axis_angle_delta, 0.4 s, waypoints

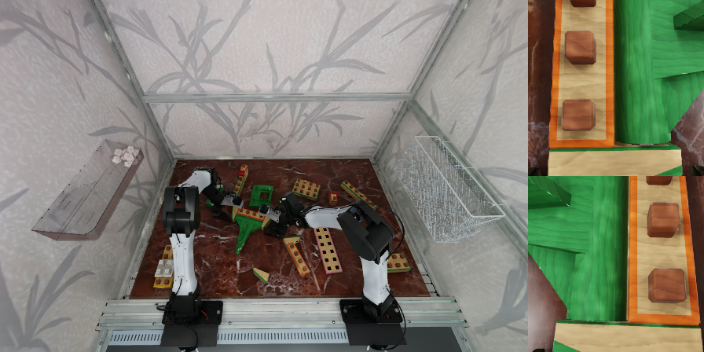R 330 36 14, 19 64 -75, 96 -29 -1, 83. L 388 204 24, -19 -53 -83, -95 32 1, 83. Camera -116 56 886, 64 0 -77, -1 -100 -1

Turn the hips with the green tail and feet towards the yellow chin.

right position: -0.3 -0.9 2.6; rotation: -0.08 0.82 -0.57 0.7; gripper: 8.3
left position: -0.1 0.9 3.2; rotation: 0.38 0.59 0.71 7.8; gripper: 8.4
